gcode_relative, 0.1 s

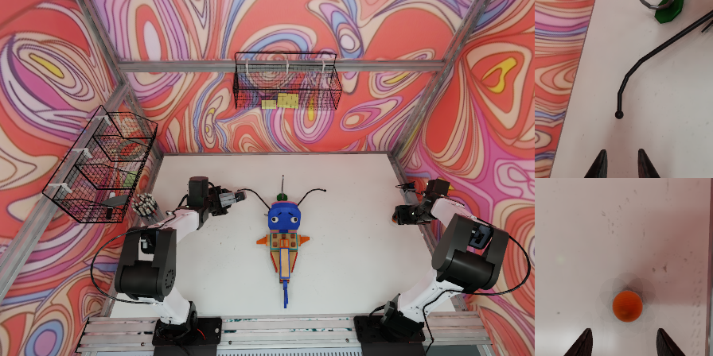R 359 -450 57, 40 2 -92, 0 -100 -2, 50. L 429 201 110, 68 -46 -57, -72 -25 -65, 25. Camera -116 69 891, 63 -1 -78, -1 -100 0

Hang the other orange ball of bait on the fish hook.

T1 G91 G1 X2.1 Y0.6 Z-4.8 A0.0 B0.0 C0.0 S50.3
T2 G91 G1 X-0.5 Y0.3 Z-1.5 A-0.1 B0.4 C0.2 S25.5
